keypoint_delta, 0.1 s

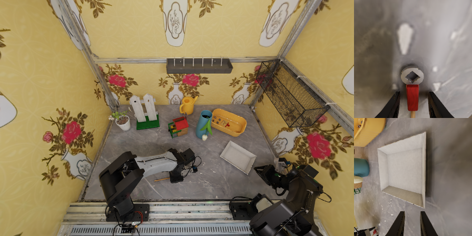R 422 714 232, -27 75 60, 60 62 -51, 20. L -13 788 224, -1 100 -1, 16 -1 -99, 37. Camera 802, -1 77 64, 100 1 0

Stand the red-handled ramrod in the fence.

R500500500497497502503503498 L501503501504500497501500506
